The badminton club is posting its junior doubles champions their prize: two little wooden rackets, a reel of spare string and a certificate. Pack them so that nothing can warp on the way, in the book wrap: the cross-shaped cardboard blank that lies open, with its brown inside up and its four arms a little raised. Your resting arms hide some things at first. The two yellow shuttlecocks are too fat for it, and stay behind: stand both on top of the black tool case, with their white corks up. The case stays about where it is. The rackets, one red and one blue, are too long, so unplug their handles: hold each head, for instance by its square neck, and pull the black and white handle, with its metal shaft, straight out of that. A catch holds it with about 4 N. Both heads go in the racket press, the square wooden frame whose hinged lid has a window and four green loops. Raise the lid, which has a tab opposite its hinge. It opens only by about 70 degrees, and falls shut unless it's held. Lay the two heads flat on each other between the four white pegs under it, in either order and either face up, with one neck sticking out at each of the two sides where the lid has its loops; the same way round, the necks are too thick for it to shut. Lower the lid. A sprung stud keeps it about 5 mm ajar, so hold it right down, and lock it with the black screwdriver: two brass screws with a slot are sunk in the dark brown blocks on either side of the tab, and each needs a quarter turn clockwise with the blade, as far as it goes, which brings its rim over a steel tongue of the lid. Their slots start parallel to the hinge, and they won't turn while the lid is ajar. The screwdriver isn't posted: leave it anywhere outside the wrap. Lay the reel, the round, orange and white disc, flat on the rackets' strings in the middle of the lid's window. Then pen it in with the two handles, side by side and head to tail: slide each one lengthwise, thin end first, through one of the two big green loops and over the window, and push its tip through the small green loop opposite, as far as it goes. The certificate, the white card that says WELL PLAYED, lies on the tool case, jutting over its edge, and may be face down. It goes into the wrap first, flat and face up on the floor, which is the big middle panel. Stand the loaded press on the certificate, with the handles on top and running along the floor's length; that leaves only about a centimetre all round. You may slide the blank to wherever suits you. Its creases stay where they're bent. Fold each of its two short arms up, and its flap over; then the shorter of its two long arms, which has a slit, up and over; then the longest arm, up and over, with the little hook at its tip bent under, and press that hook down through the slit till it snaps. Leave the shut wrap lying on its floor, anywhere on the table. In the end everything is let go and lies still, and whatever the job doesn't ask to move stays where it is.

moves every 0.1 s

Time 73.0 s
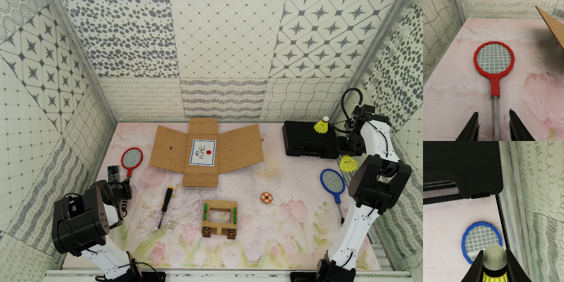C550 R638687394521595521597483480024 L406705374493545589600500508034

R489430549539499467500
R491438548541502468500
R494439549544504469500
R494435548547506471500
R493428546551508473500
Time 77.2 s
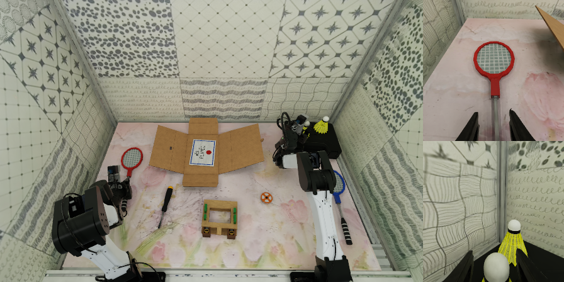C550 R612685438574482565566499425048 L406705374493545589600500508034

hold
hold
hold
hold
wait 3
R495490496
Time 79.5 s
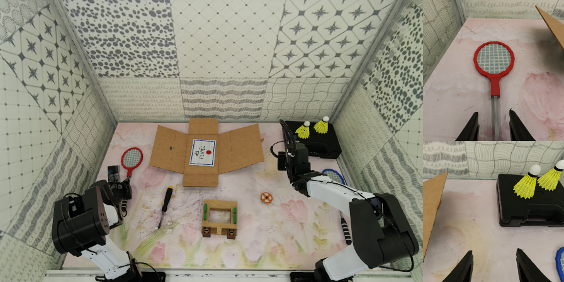C550 R576685389513557581599490492049 L406705374493545589600500508034

R456526424454489521500
R454518428456492520500
R453514431457496517500
R454513431456499513500
R454514433455502508500
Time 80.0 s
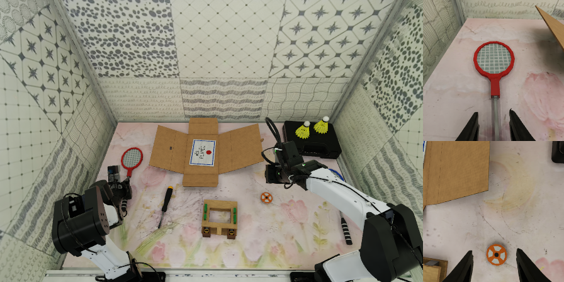C550 R556689367487588546599513504049 L406705374493545589600500508034

R455518434453504503500
R457520432452507497500
R459516431453508493500
R458513439457508489500
R457511446461507486500
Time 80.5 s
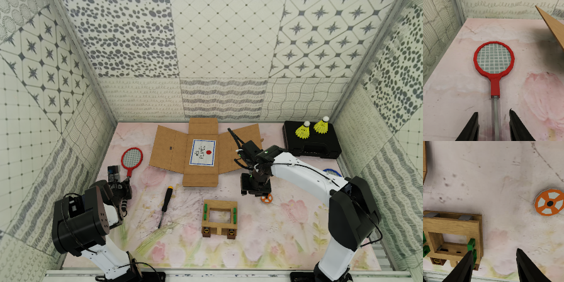C550 R532695349487599498599512496049 L406705374493545589600500508034

R461511459470504487500
R468510469478502488500
R487505478486502490500
R501500486491503492500
R510498489493503493500
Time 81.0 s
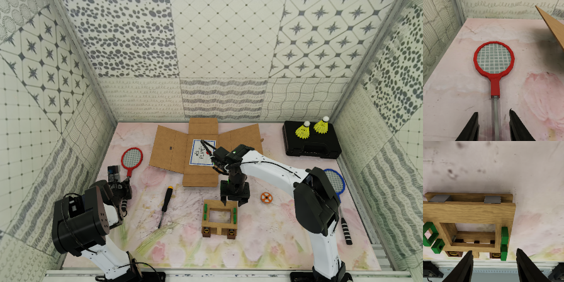C550 R518699342494598480600505495049 L406705374493545589600500508034

R511497491495502494500
R510497493496501494500
R509498494496501495500
R508498495496501495500
R507500496497500496500
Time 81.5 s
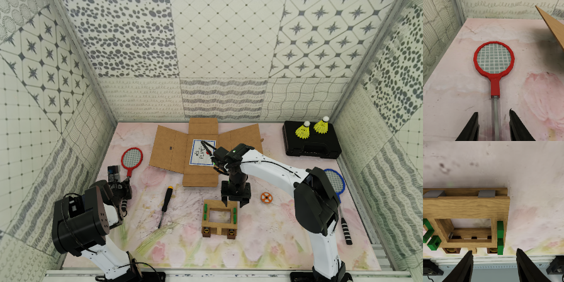C550 R519698340496597476600502493049 L406705374493545589600500508034

R506502497498500497500
R504502499
R502501500
R502502500
R501501501
hold
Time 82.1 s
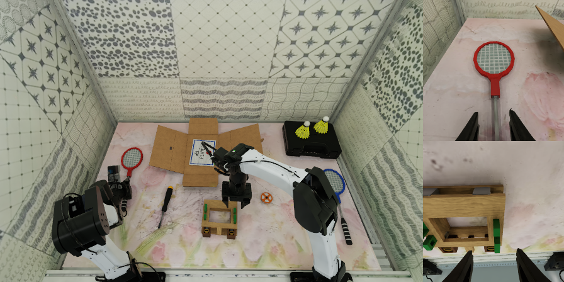C550 R520698339498597475600500492049 L406705374493545589600500508034

hold
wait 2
R494511504503500502500
R489521508505500505500
R491530503504500504500
R494531499503500503500
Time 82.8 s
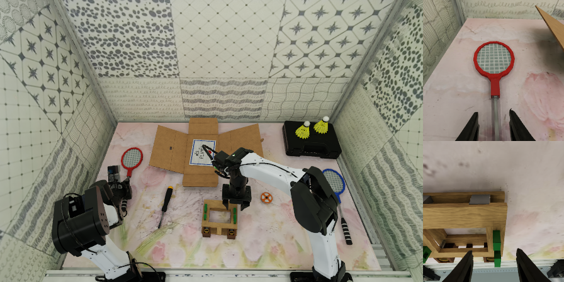C550 R521704339497597475600501492049 L406705374493545589600500508034

R495528497502500501500
R495523497
R494518499502500501500
R495515498
R495512498501500501500
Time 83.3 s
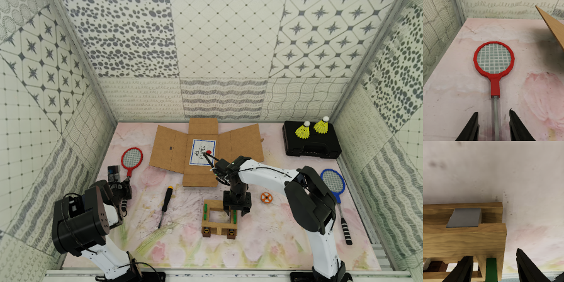C550 R522712337498597475600500492049 L406705374493545589600500508034

R496510498
R496510497
R495510497
R496510496501500501500
R495508498
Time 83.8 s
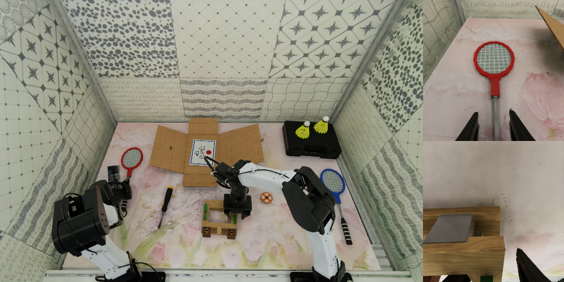C550 R522716336499596474600499492049 L406705374493545589600500508034

R495506500
R494504501
R494503502
R495503502
R495503502
R495503502
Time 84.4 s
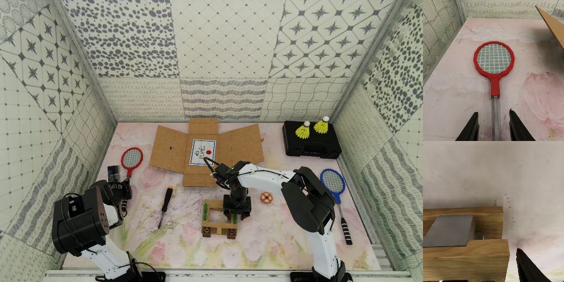C550 R522716335498597474600500492049 L406705374493545589600500508034

R497502501
R498502501
hold
hold
R501500501500500499460
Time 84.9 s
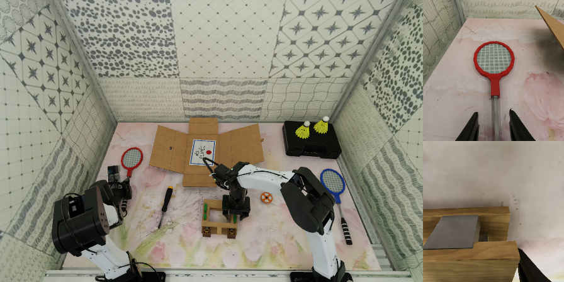C550 R521717335497597475600501492040 L406705374493545589600500508034

R501500501500500499460
R502500500500500499468
R502499500500499499475
R502499500500499499475
R502499500500499499475
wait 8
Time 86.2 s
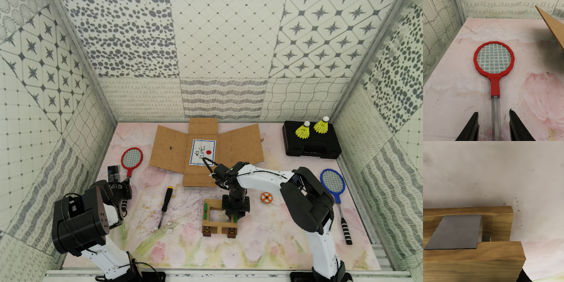C550 R521717336497597475600501492025 L406705374493545589600500508034

R508490494498493498490
R515480489496486496490
R511475493497474497490
R503472497498466501490
R495476502498460504490
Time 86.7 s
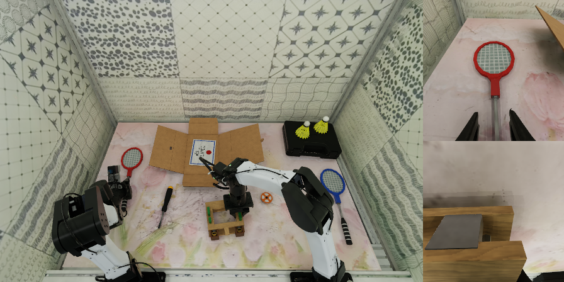C550 R524712337509597477599495515025 L406705374493545589600500508034

R493483502496457505490
R493489501495455503490
R493491502495454503490
R490491504495454503490
R487491505495454504490
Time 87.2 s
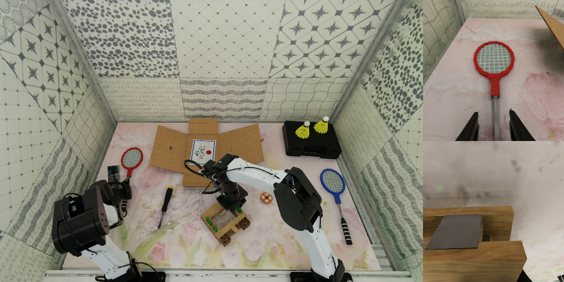C550 R522709341520596482577496564025 L406705374493545589600500508034

R485493506496454504490
R485494506496454503490
R483495505496454503490
R481496506496454503490
R480497506496454503490
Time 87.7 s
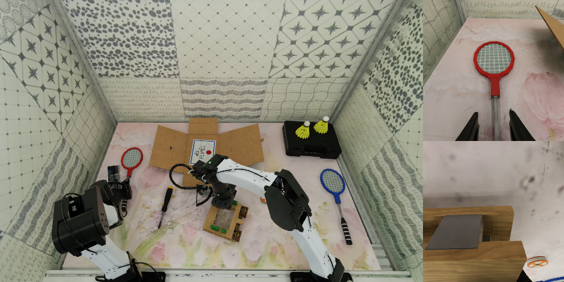C550 R516710346526596494531497595025 L406705374493545589600500508034

R479498506496454503490
R478498504497454503490
R476499502497454503490
R474499500498453504490
R471499500498453505490
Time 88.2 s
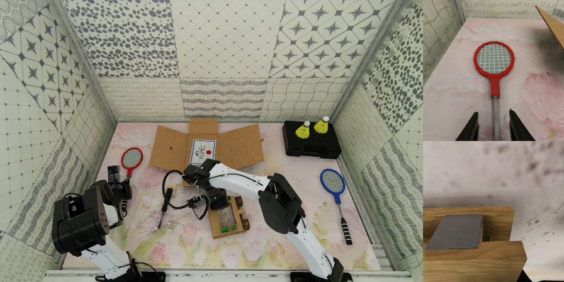C550 R510710348527596505482500598025 L406705374493545589600500508034

R472499498499453505490
R474500496499454505490
R477499492499454504490
R476494490500454505490
R476487489501455507490
